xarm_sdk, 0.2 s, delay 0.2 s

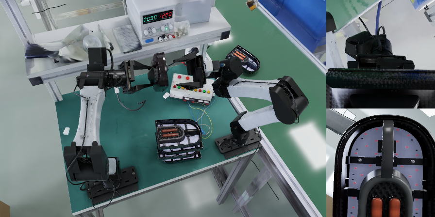R 151 -41 368, -8 94 33, 81 -13 58, 79. L 188 57 346, 0 -96 -28, 83 -16 54, 59. Camera -425 224 1031, 55 -20 -81, -34 -94 0
right.set_servo_cartesian([150.8, -40.6, 368.2, 60.5, -48.5, -152.1])
right.set_gripper_position(707)
left.set_servo_cartesian([188.3, 57.2, 345.5, 117.3, 52.3, 22.5])
left.set_gripper_position(533)

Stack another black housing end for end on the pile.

right.set_servo_cartesian([151.5, -40.6, 369.7, 59.8, -48.6, -152.0])
right.set_gripper_position(713)
left.set_servo_cartesian([180.8, 55.0, 358.3, 112.5, 52.1, 16.3])
left.set_gripper_position(172)
